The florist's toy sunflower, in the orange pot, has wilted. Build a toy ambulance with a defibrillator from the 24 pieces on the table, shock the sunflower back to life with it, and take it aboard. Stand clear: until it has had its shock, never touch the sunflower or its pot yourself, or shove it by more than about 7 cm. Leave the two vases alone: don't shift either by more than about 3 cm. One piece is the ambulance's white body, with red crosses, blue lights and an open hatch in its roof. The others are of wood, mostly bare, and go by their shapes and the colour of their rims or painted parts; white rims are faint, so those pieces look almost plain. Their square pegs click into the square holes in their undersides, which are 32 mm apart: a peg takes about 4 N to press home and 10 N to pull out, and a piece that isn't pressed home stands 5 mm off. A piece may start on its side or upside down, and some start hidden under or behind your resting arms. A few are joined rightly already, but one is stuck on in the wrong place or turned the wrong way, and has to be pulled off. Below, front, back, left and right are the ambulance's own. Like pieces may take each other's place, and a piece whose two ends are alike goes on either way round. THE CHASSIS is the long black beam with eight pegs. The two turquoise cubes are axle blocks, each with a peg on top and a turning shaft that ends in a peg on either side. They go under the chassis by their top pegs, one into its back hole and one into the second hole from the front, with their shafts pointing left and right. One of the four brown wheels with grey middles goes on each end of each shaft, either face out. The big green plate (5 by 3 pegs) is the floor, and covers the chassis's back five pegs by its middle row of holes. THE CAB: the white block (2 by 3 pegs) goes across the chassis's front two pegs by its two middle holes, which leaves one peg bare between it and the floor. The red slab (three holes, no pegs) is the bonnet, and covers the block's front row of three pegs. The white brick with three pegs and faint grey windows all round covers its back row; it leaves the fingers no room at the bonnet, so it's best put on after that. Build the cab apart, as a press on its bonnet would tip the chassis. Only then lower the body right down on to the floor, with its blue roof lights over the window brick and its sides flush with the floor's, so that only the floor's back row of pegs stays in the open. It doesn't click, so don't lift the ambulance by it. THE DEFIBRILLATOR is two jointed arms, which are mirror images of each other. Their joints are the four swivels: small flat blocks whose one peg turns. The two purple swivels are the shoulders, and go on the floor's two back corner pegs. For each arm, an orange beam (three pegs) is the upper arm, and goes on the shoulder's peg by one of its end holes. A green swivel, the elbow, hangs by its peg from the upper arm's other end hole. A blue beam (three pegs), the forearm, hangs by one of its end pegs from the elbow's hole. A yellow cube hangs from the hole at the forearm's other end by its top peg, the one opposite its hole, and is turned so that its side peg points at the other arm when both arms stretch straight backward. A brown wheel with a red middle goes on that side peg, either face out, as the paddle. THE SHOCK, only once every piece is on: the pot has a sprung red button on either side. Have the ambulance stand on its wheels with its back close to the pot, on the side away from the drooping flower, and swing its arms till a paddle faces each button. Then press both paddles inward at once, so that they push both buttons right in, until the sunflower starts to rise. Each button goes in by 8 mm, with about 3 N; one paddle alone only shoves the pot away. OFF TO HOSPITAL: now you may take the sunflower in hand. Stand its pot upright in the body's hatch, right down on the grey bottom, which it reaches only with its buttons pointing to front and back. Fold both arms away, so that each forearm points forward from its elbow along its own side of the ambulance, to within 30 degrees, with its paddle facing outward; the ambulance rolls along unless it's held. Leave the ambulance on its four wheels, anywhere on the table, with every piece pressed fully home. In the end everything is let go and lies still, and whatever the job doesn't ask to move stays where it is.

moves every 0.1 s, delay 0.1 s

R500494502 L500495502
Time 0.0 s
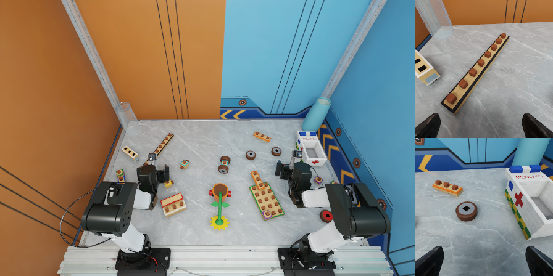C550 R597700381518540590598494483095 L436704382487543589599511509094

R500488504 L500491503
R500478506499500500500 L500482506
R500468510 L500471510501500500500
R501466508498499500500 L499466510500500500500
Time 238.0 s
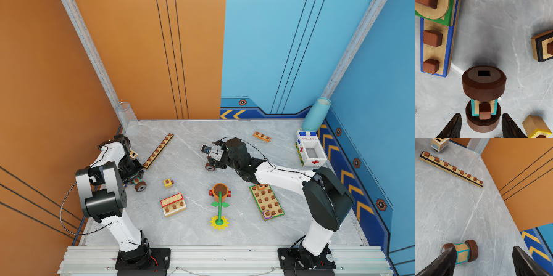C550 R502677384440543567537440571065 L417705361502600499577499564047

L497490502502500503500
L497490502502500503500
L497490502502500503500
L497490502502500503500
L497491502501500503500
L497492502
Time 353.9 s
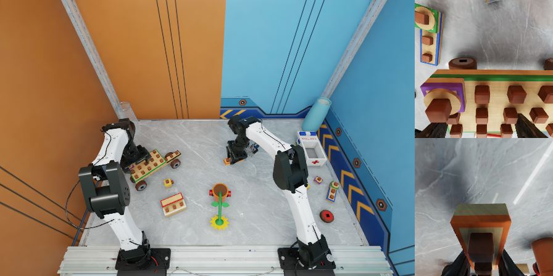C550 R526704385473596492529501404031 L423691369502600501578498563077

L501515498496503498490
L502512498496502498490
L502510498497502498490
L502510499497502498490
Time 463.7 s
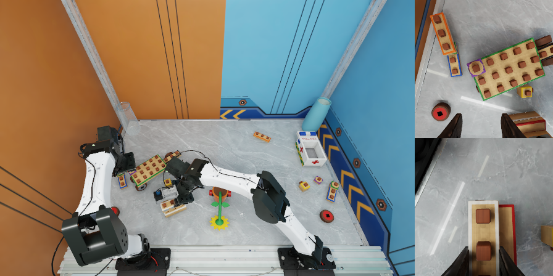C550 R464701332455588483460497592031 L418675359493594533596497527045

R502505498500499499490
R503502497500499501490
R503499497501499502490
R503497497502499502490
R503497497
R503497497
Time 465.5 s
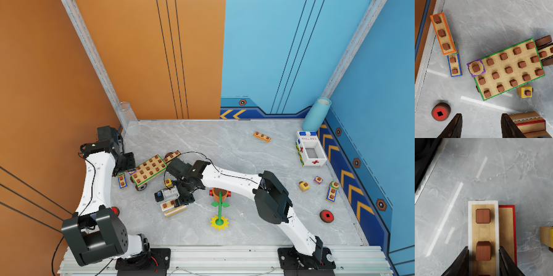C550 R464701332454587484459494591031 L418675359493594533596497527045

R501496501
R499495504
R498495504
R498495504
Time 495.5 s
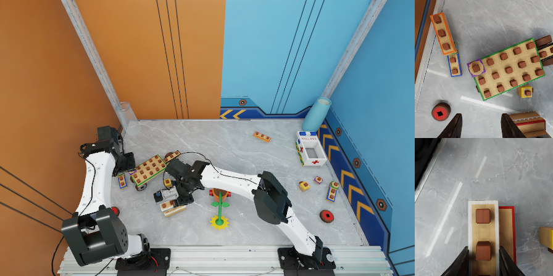C550 R463701332454587486459493591031 L418675359493594533596497527045

R504498499
R504498499
R504498499
R503498498
R503498498
R504499498
R505499498
R505499497
R505499497
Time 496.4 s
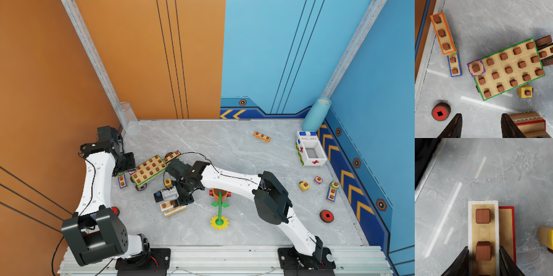C550 R463701332453587486459493591031 L418675359493594533596497527045

R505499498
R505499498
R505499498
R505499497
R504499497
R504499498
R505499498
R505499498
R505499498
R504499497
R504499497
R505499498
R505499498
R505499498
R504499497
R505499498
R505499498
R505499498
R504499498
R504499497
R504499498
R505499498
R505499498
R504499498
R504499498
R505499498
R505499497
R505499497
R505499498
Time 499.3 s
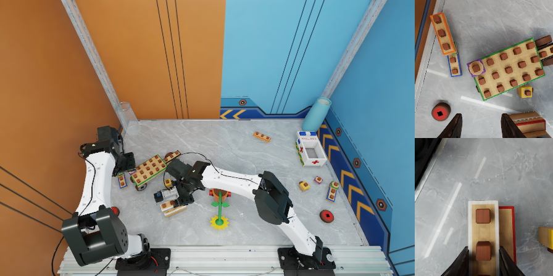C550 R463701332453587486459493591031 L418675359493594533596497527045

R505499498
R504499498
R504499498
R504499498
R504499498
R505499498
R504499498
R504499498
R504499499
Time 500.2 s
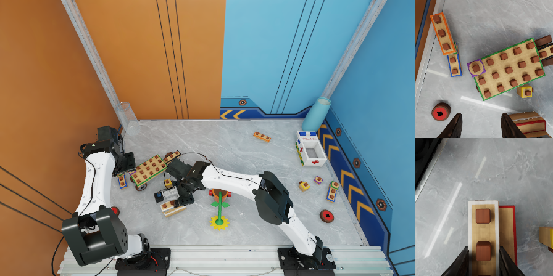C550 R464701332454587485459494591031 L418675359493594533596497527045

R501498500
R498495502
R498495502
R498495502
R498495502
R498495502
R498495502
R498495502
R497495502
R498495502
R498496502
R498496502
R498495502
R498495502
R498495502
R498495502
R498486502
R497477502
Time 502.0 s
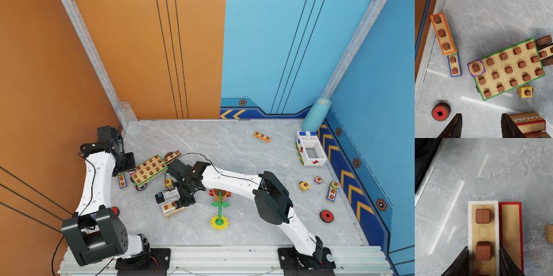C550 R465702331455588484459496591031 L418675359493594533596497527045

R500461506501499502490
R502448512501499503490
R511458522501497502490
R523477529499496500490
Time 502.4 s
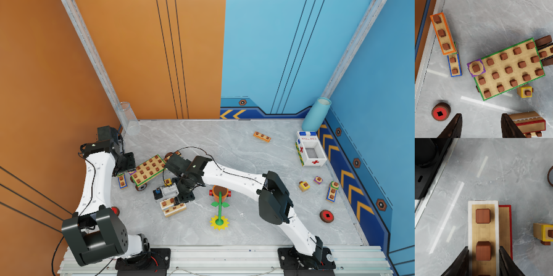C550 R465690333453587485459493591031 L418675359493594533596497527045

R531495534498495498490
R532502535498493497490
R528500533499492499490
R523502531499490500490
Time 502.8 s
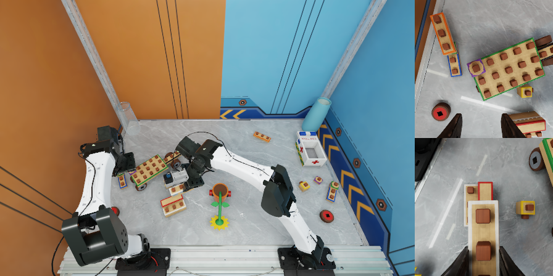C550 R475685346454587485458493591031 L418675359493594533596497527045

R522520529497490498490
R521534529496490496490
R518539525495491496490
R509545516495493496490
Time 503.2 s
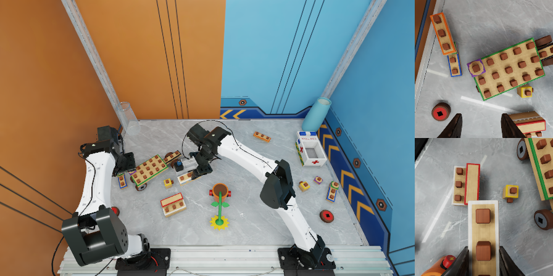C550 R483688358455588483453493588031 L418675359493594533596497527045

R500545507496494498490
R494544502497495499490
R491542500497496500490
R491541500497497500490
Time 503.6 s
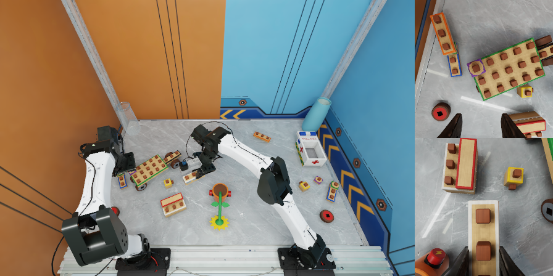C550 R485695361457588481451495587031 L418675359493594533596497527045

R492539500497497500490
R493536499498497500490
R493533499498498500490
R494531498497498499490
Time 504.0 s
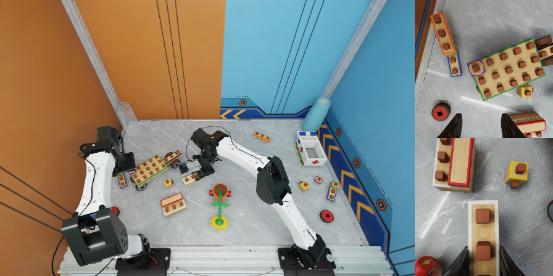C550 R484701361457588481451495587031 L418675359493594533596497527045

R494526498497498499490
R495526497497498499490
R495528497497498499490
R496529496497498499490
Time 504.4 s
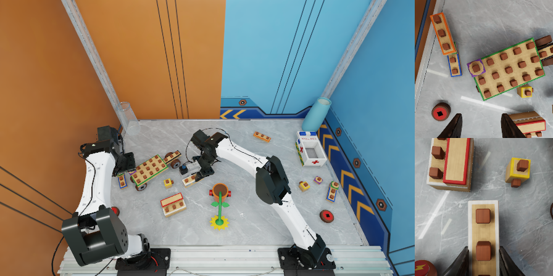C550 R483702362456588481451494587031 L418675359493594533596497527045

R496527496497498499490
R497525495497498499490
R496521496497498499490
R497520496497498499490
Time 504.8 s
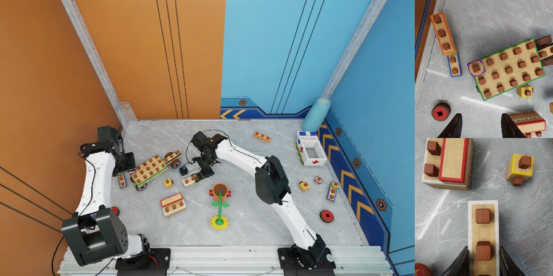C550 R483705362456588481451494587031 L418675359493594533596497527045

R496518496497498499490
R496518496497498499490
R496518496497498499490
R496518496497498499490
R496518496497498499490
R497516496497498499490
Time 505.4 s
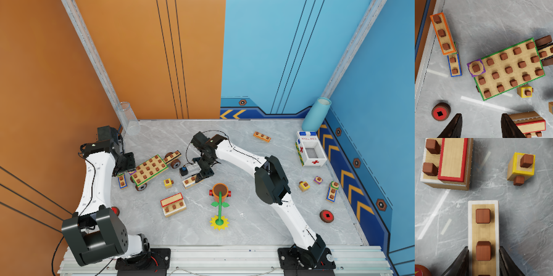C550 R483707362457588480451496587031 L418675359493594533596497527046

R497510497
R497501499
R497496501
R497495501
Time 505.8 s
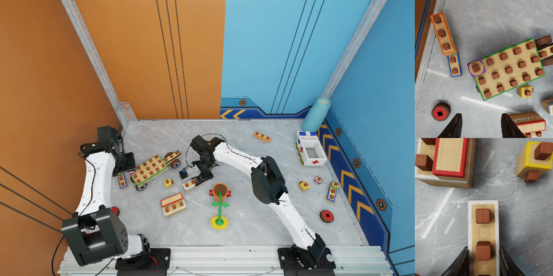C550 R483710361458588478450498586031 L418675359493594533596497527046

R498496501
R498496501
R498497501
R498497501
R498497501
R498497501
R498497501
R499497501
R499498500
R499498500
R499498500
R499501500
R499505500
R499507500
R500510499
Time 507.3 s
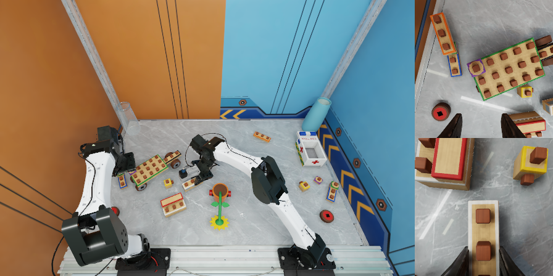C550 R482710361457588479450496586031 L418675359493594533596497527046

R502513498
R503514497
R503512497
R502509498
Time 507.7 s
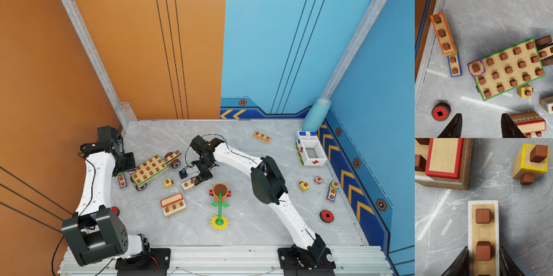C550 R482711361457588479449496586031 L418675359493594533596497527046

R502508498499500499514
R503507497499500498510
R503507497499500498509
R503507497
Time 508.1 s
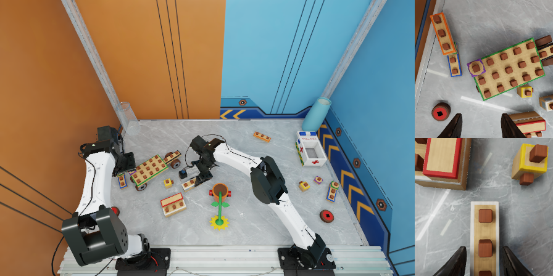C550 R482712362456587479449495586042 L418675359493594533596497527046

R504507497
R504507498
R504507498
R504508497
R504507498
R504507498
R508500499
R511492501
R516480504 L513504500498507500510
R520468507 L525509500495514501510
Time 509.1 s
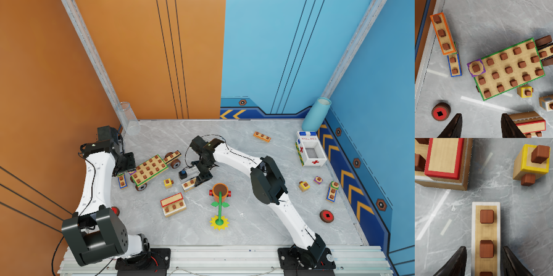C550 R482711361457588478448496586042 L418675359493594533596498527050

R523456508 L544515500492525502506
R527449508 L555522498489533503500
R529438500 L561528496486538504500
R529429492 L562530494485540506500
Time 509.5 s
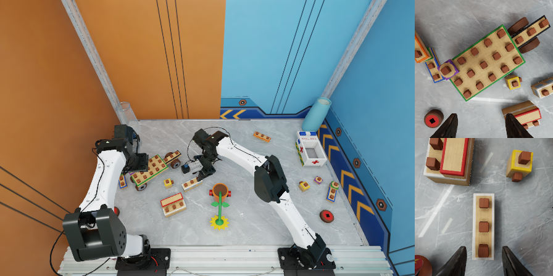C550 R486702364457588479449496586042 L433678360500596530600500501056

R543436485 L561529494486541506500
R558446482 L559527494487541507500
R572465482 L558524496488541507500
R575478488 L558521499490541507500
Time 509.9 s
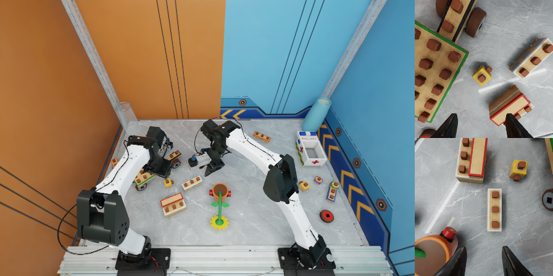C550 R500686360458588477449497586042 L457689359504599512588502453056

R566490492 L558517501491541506500
R555495494 L557517500491541507500
R535501495503498502500 L545523499492533506500
R521505496503498502500 L532529497493526505500
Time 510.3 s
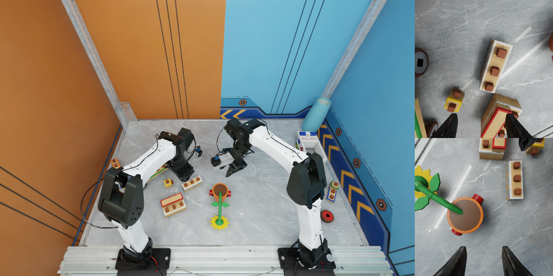C550 R518685359458588477451499587042 L475695360502600504565501424056

R510503497503498502500 L513527496495515504500
R505499498 L503521499498508502500
R505494499 L499513499499504502500
R505493498 L497510497498502502500
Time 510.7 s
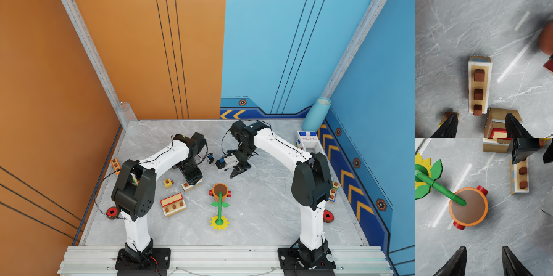C550 R520688359457588478449497586042 L481702360500600500551500414056

R506493497 L497507496498502502500
R506493496 L496507496497501502500
R506493496 L496507494497501502500
R506493496 L496507494497501502500
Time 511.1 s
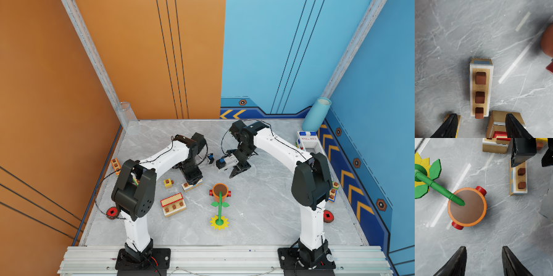C550 R520688359457588478449496586042 L481702360501600501550501414056

R507493496 L496507494496501502500
R507493496 L496506494496501502500
R506493496 L496506493496501502500
R506493495 L496506494496501502500
R506493496 L496506493496501502500
R507493496 L496506494496501502500
R507493496 L496506493496500502500
R507493496 L496506493496500502500
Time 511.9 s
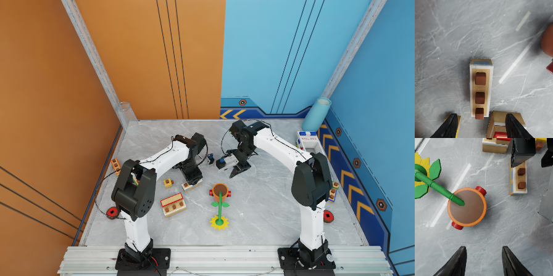C550 R520687359457588478449496586042 L481702360501600502550501413056

R506493496 L496506494497500502500
R506493496 L496506493496500502500
R505494495 L496506493496500502500
R505495495 L496506493496500502500
R505496496 L496506493496500502500
R505496496 L496506493496500502500
